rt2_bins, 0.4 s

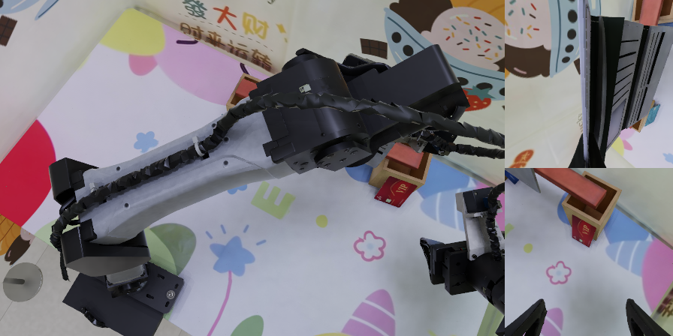R 273 -237 173, 47 32 -82, 58 -81 1, 76. L 355 -8 339, 71 4 -70, -70 1 -71, 3. Camera 55 1 811, 28 14 -95, 44 -90 0

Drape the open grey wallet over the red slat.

0 128 128 128 128 128 128 46 159 129 125 128 125 129 255
